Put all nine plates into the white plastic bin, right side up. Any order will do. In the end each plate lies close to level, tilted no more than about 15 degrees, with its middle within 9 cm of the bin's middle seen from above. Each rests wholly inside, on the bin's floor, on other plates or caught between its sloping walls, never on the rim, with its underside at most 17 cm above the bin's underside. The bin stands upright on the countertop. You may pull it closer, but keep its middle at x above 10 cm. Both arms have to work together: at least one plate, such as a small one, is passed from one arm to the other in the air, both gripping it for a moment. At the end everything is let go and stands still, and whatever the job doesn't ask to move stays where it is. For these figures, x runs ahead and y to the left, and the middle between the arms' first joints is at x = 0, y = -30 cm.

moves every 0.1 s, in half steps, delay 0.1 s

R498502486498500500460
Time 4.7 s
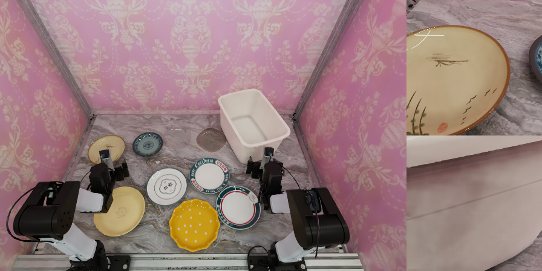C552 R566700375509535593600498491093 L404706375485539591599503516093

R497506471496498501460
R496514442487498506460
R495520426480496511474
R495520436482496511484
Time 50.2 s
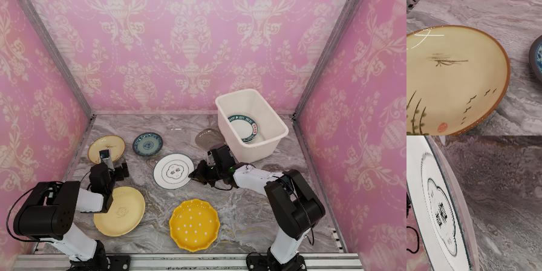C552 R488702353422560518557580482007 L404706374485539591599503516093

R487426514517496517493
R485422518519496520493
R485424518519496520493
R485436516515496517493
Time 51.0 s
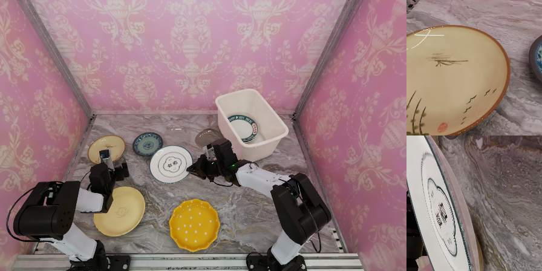C552 R486692355417552521551585488007 L404706374485539591599503516093

R503512496
R502512498
R503512496
R503512496
R503512496
R503512496
R502512498
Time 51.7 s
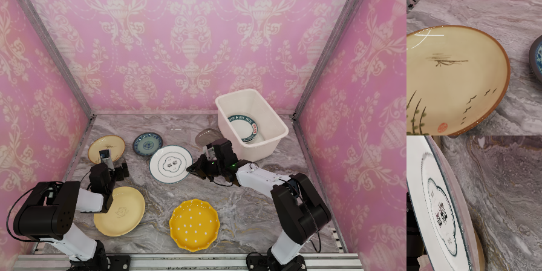C552 R486692355417551520550586489007 L404706374485539591599503516093

R502508498
R500506500
R500506500
R502506500
R500506500
R500506500
R500504502
R500504502
hold
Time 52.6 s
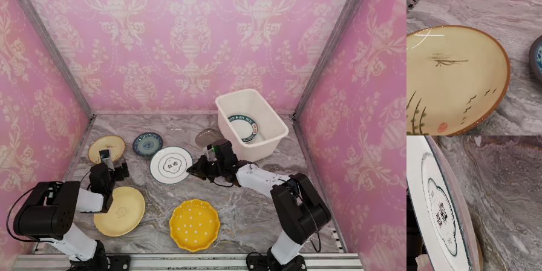C552 R486693354417552520551585488007 L404706374485539591599503516093

hold
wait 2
R512490512497512495493
R524482523495524493493
R540466536491538492493
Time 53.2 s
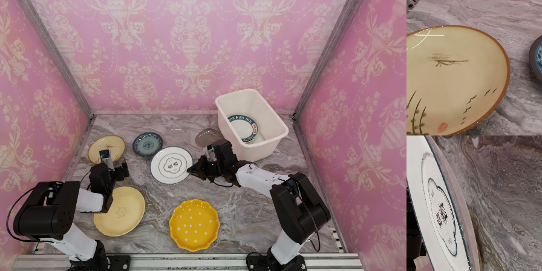C552 R487694355418553521552585487007 L404706374485539591599503516093

R553442546491548494493
R559416555495556495493
R560400561498558498493
R562400562498560498493
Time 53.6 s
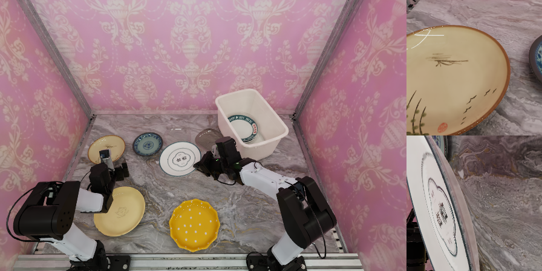C552 R494690361427559534552581472007 L404706374485539591599503516093

R567408560496560497493
R571418557493562495493
R575422556492562497493
R580422555492562497493
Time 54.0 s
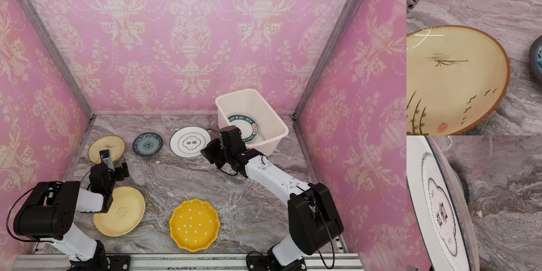C552 R502680371440561552545579458007 L404706374485539591599503516093

R584422555492562497493
R584426553492562497493
R584434553492562497493
R564464538491548494493
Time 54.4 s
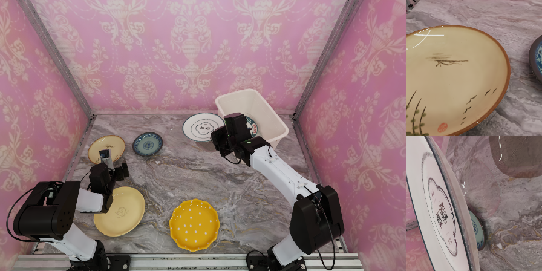C552 R511668380456563564533578446007 L404706374485539591599503516093

R569482536487546494493
R576486540485548491493
R569482534489544492493
R576474542492546490493
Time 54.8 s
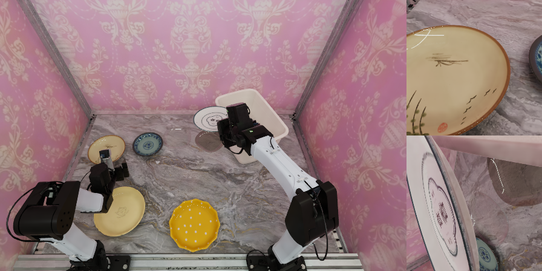C552 R519665387471567568523574437007 L404706374485539591599503516093

R580474542492546490493
R567478534493540493493
R575486537491538492493
R579492538490536490493
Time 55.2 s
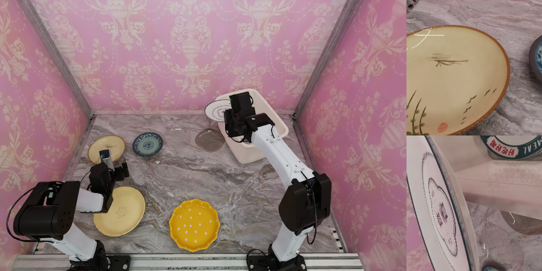C552 R529662395485570570513571431007 L404706374485539591599503516093

R564490531491528492493
R569494536493524493493
R571496537495518495493
R561492537497514495493
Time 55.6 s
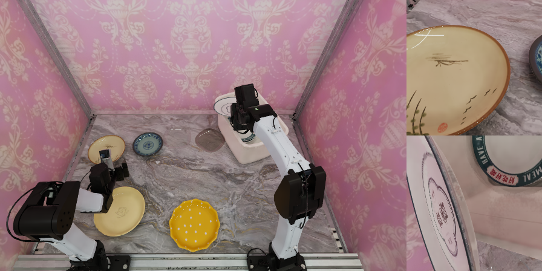C552 R537662403493573568507569428007 L404706374485539591599503516093

R562494541500508498493
R556496540
R548498537502500498493
R543500534
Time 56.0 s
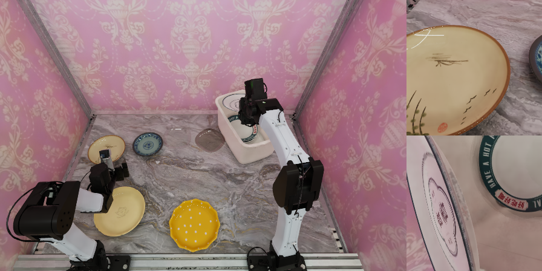C552 R545663410495573568504568427007 L404706374485539591599503516093

R525510521504500499493
R511512516506500499493
R502522514506500499493
R502534513
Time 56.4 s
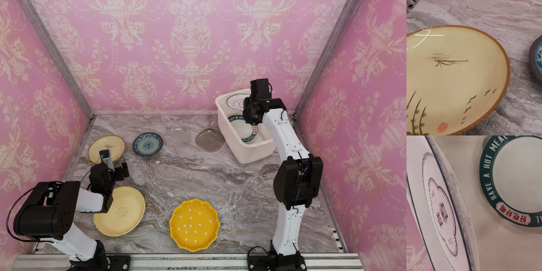C552 R549667413494573568504568427007 L404706374485539591599503516093

R504550513
R503562515
R504548513504502499493
R506546513
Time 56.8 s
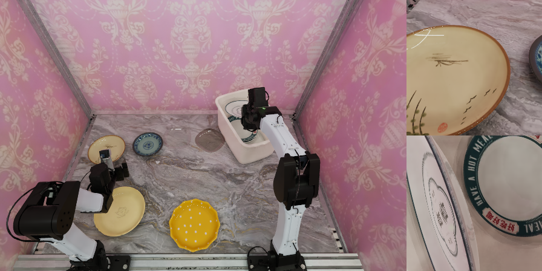C552 R549678413493575566504566425007 L404706374485539591599503516093

R505546517506502499493
R505550515
R506554511501502496493
R506548509
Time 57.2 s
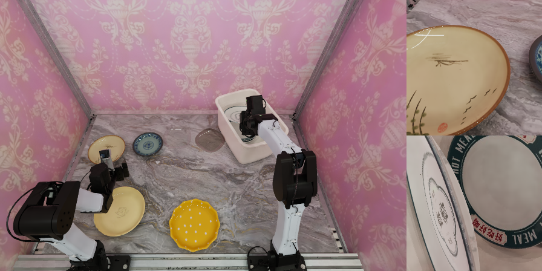C552 R548689414492575566504566425007 L404706374485539591599503516093

R507538507500502498493
R507530505
R507524505
R509516506
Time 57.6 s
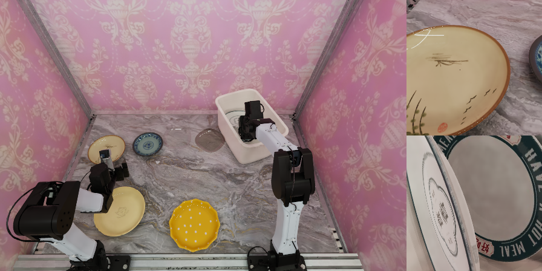C552 R548694414492576565504565424007 L404706374485539591599503516093

R510514504499504496493
R510514502
R510518500
R511518498497504495493
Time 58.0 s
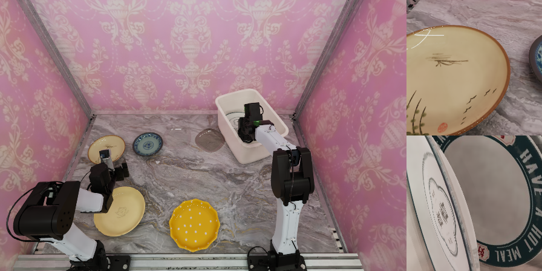C552 R548697414492576565504565424007 L404706374485539591599503516093

R511520496496504497493
R511518496496504497493
R511514496496504497514
R511508498499504496508
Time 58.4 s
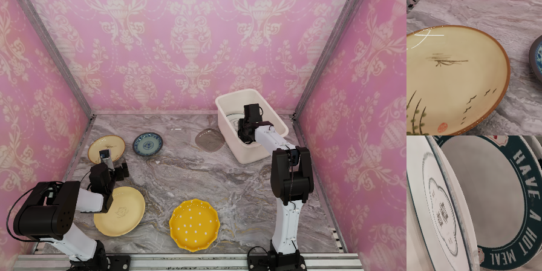C552 R548699414492576564504564424008 L404706374485539591599503516093

R511508498499504496506
R511510494497504495500
R511512494495504495500
R511512494495504495500
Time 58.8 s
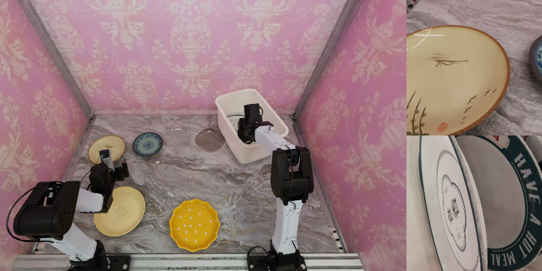C552 R548698414491576565504565424015 L404706374485539591599503516093

R511512494495504495500
R509512494494504497500
R507512493494502497500
R505510493
R503510494
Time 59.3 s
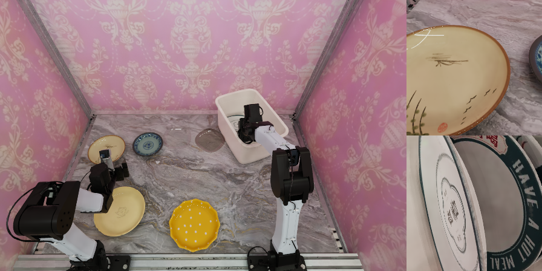C552 R549698414493576565504565424015 L404706374485539591599503516093

R501508494
R499504496
hold
hold
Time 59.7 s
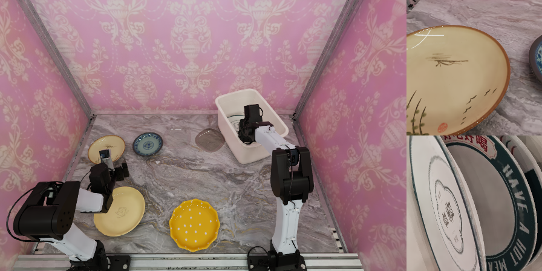C552 R549700413494577563504563423015 L404706374485539591599503516093

hold
hold
R499514492492498499505 L517510493488494490460
R501530482482498497505 L533520487477488480460
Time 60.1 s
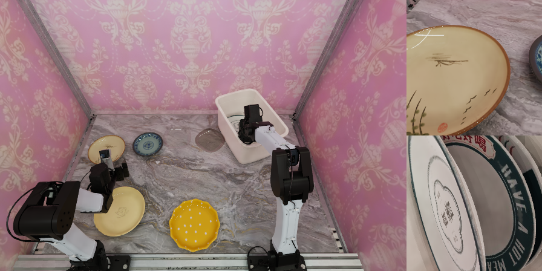C552 R549700413494578563504563422016 L404706374484539591599503516083

R500540480476496498508 L558508492472486473460
R499538482476496498505 L569494500473484467475
R498524486482496499500 L557496498475484471485
R498514489486498500505 L556502496475484471500
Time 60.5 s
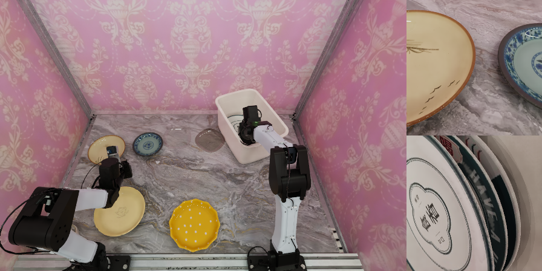C552 R550706411495584554507555416024 L415705376489548587598493517030

R497514491486498500505 L556506496473484471500
R498522487484498499500 L565498501477486472500
R498514486486498500500 L572490509479488470500
R499500484490498500500 L572494509477488470500
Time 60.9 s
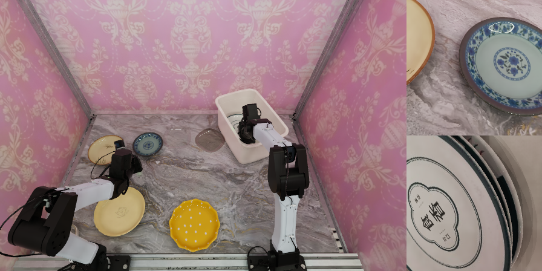C552 R550706411496585552507552415029 L427702377494557582596480521029

R498484489496500501500 L570502508475488469500
R498466489500500502500 L572506507473488469500
R498448487 L576508507473490469500
R496432487504500503500 L576506507475492469500
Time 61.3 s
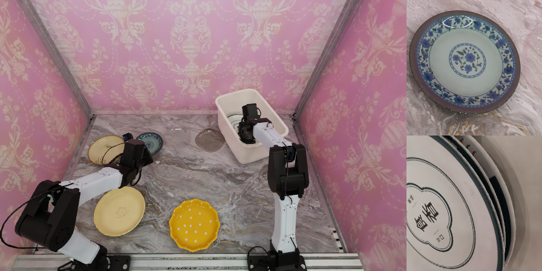C552 R550706410496586550508550414029 L440698381501564577591468526029

R497412485506496503500 L578506508475492469500
R497398481503494505500 L578506508473492469500
R496396479503492505500 L576506507475492469500
R495392473501486504500 L576506507475494469500
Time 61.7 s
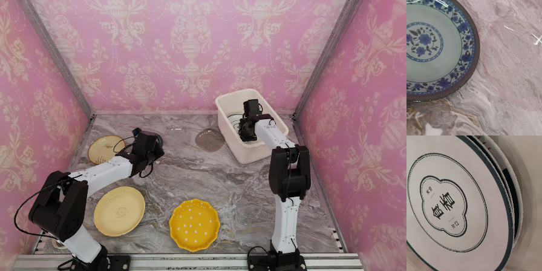C552 R550698410495585552509552415029 L453696385510569572584456531029

R492394462499480504500 L576508505475494469500
R491394460497476506500 L578506508475494469500
R480396452501472506500 L578506508475494471500
R470398442505470507500 L576506507475494471500
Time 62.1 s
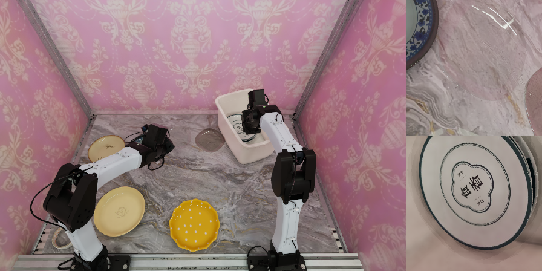C552 R550684409490584553515554417029 L466695388519572567576446536029

R461402432507468507500 L574508507475494471500
R463420445505474505500 L553512501479496478500
R456434439505474505500 L557514502479496478500
R449446432505472505500 L564514507478496476500
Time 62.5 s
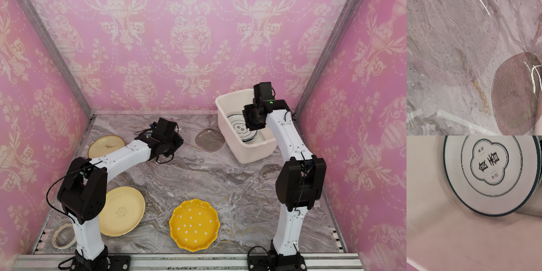C552 R547671404483581556523558422029 L476694391528574562567439542029

R441444423509468508500 L577510514479496472500
R430444415511466508500 L581514514479496470500
R428450414513466508500 L577518512479498472500
R427458420513468508500 L575520513481498472500
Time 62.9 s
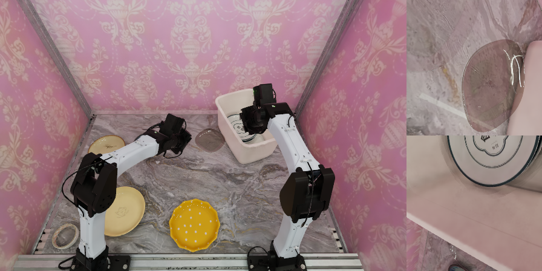C552 R541665394475579556532561427029 L488693395537573558558433547029

R424470422513468508506 L561530511483498479500
R429476429513470508506 L548536506486498485500
R436480434511472508500 L536538504490500490500
R447478446511478508500 L530530505494500491500
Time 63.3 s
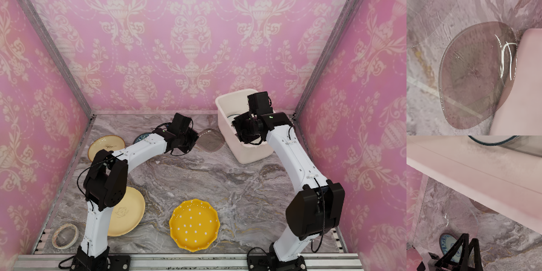C552 R531663382466577555541564435034 L496697397544573553551431552029

R455482454509482506500 L521516506495500493500
R461488459505484505500 L515506505497500495500
R466490464503486505500 L513502504
R471490467503488505500 L510504502
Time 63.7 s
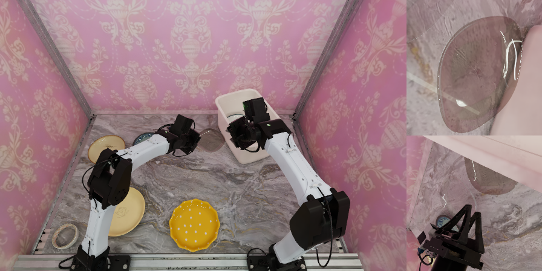C552 R526662377462575554545566440034 L498700398545572552549431553029

R475492467503488505500 L508508499
R475490467503490505500 L509510497
R475488469503490507500 L507510497
R475488469503490507500 L505508497
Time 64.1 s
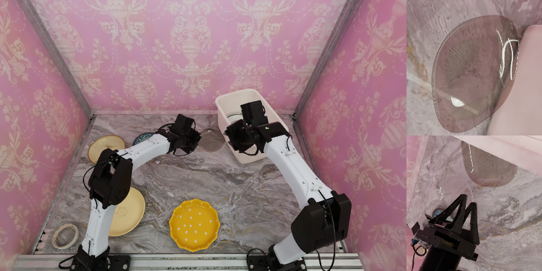C552 R524663374460575553547566441034 L499700398546572552548431553029

R478488474503490507500 L500504498
R482488476503492505500
R483486481503494505500
R485488481501494504500
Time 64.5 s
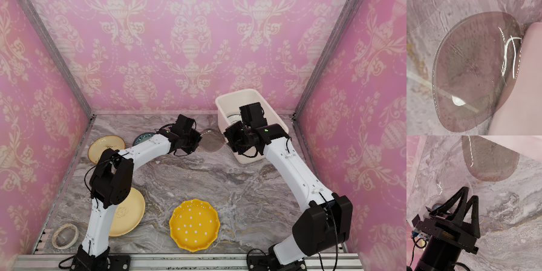C552 R523663372459575552547566442034 L499700398546572551548431554029

R487488483501494504500
R489488484501494504500
R490490486501496504500
R492494488
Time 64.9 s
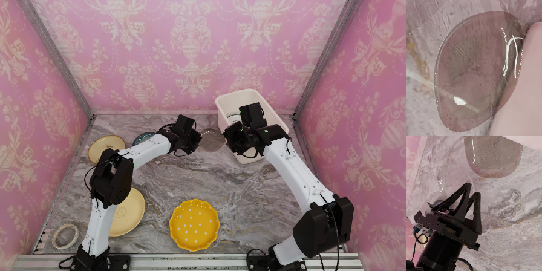C552 R522662371457574552548567443034 L499700398546573551549431554029

R495498495
hold
hold
hold
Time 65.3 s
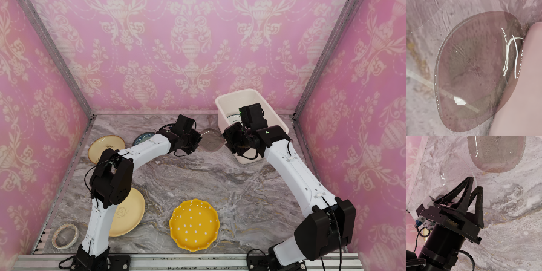C552 R521661370456573552548568444034 L499700398546573551549431554029

hold
L505520507505500497500
L512542514507500495500
L510568514505500497500
L505592507
L500584500498500502500
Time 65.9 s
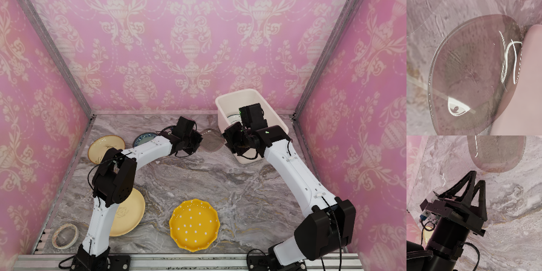C552 R521661370456573552548568444034 L501705400547571553548429552029

L500564498
L504542503500500500500
L503536505
L505534505
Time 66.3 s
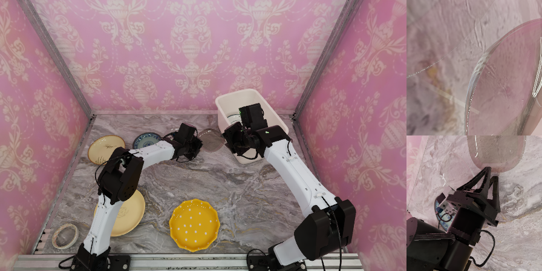C552 R521661370456573552547568444034 L501715400546572552548431554029

L507528505
L510516510500500500493
L512512510500500500494
L513510508500500500494
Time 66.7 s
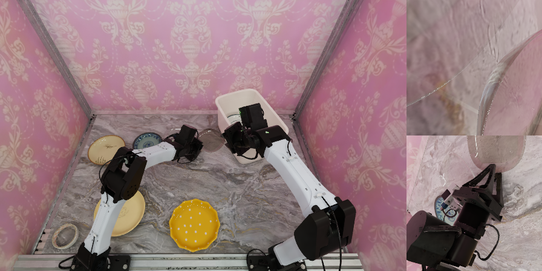C552 R521661370456573552547568444034 L502718401546572552548431554023

L509510506
L508506503
L506504501
L504504499498500502480
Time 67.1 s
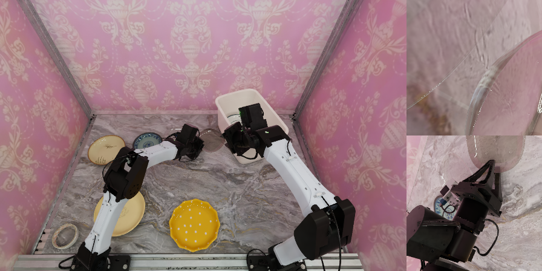C552 R521662370456573552547568444034 L503718403546572552548430553021

L503506496498500502480
L504504499500500500494
L504504499
L504504499
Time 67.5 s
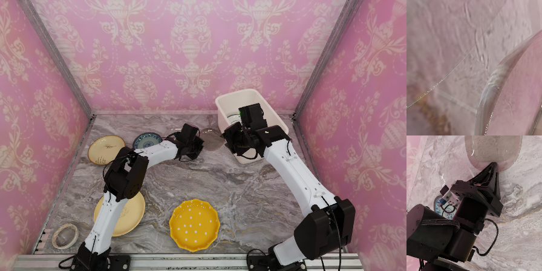C552 R521662370456573552547568444034 L503718402546572551548431554004

L504504499
L501488496
L499474492498500502497
L494454491
L488436490
L480422484502504500497
L474408477
L467396470505508497497
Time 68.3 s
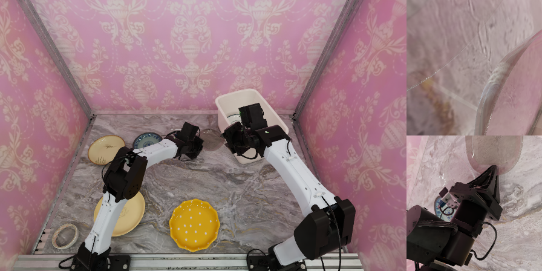C552 R521662370456573552547568444034 L502715400545575549550434556004

L464396463504510499497
L458390450504516499497
L450386440504518501497
L454388441504518501497
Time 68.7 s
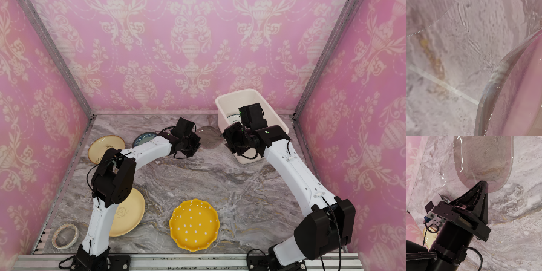C552 R521662370456573552547568444034 L498702394548575546552433553004

L464386451508516499497
L477418468506512499497
L482456476504508501497
L484480485502506500497
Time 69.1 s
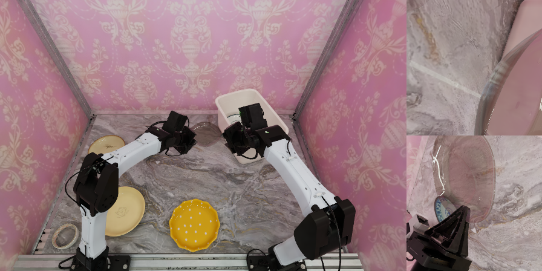C552 R521662370456573552547568444034 L495690389551573546554431549004

L486484489
L485482491
L487478494
L489476496
